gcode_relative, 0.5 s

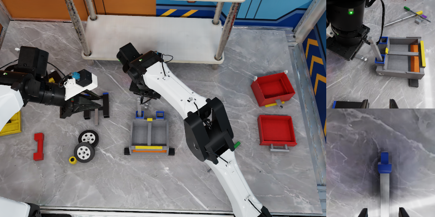R 436 -2 29, 27 -6 -96, -25 -97 -1, 34. L 316 139 178, 14 -81 -57, -99 -16 0, 23. Camera -43 -40 890, 43 -1 -90, 2 -100 2

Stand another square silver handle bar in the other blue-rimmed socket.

T1 G91 G1 X1.5 Y-0.4 Z-3.8 A0.0 B0.0 C0.0 S35.6
T2 G91 G1 X0.0 Y0.0 Z0.0 A0.0 B0.0 C0.0 S24.1
